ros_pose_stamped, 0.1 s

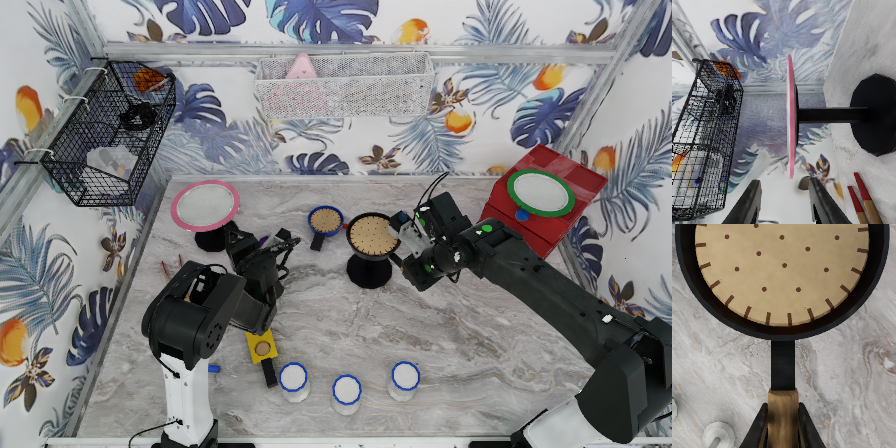R 320 -105 170, 34 27 -90, 61 -79 -1, 20. L 443 293 131, 82 58 -1, -2 0 -100, 37. Camera -116 58 874, 62 -1 -78, -1 -100 1
right_pose: {position: {x: 0.3201, y: -0.1049, z: 0.1697}, orientation: {x: -0.922, y: -0.314, z: -0.212, w: 0.075}}
right_gripper: {position: 0.0200}
left_pose: {position: {x: 0.4430, y: 0.2932, z: 0.1314}, orientation: {x: -0.629, y: 0.331, z: -0.319, w: 0.627}}
left_gripper: {position: 0.0371}

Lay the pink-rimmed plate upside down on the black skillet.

right_pose: {position: {x: 0.3205, y: -0.1050, z: 0.1647}, orientation: {x: -0.924, y: -0.311, z: -0.209, w: 0.075}}
right_gripper: {position: 0.0000}
left_pose: {position: {x: 0.4491, y: 0.2969, z: 0.1278}, orientation: {x: -0.631, y: 0.332, z: -0.314, w: 0.626}}
left_gripper: {position: 0.0367}
